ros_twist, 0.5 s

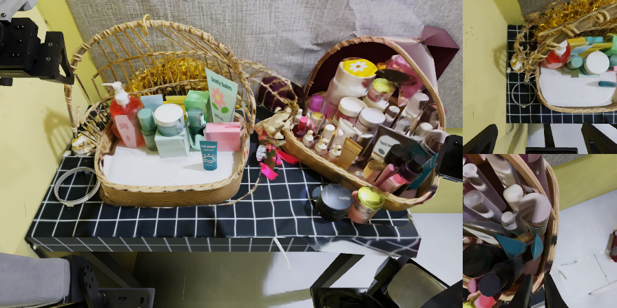R 216 -398 146, 56 -22 -80, -37 -93 0, 14. L 268 297 303, 45 0 -89, 1 -100 0, 92. Camera -85 1 555, 62 0 -78, 0 -100 0

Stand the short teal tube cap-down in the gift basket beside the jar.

right_twist: {linear: {x: 0.039, y: -0.012, z: -0.051}, angular: {x: 0.00, y: 0.01, z: 0.00}}
right_gripper: {position: 0.014}
left_twist: {linear: {x: 0.000, y: 0.000, z: 0.000}, angular: {x: 0.00, y: 0.00, z: 0.00}}
left_gripper: {position: 0.092}
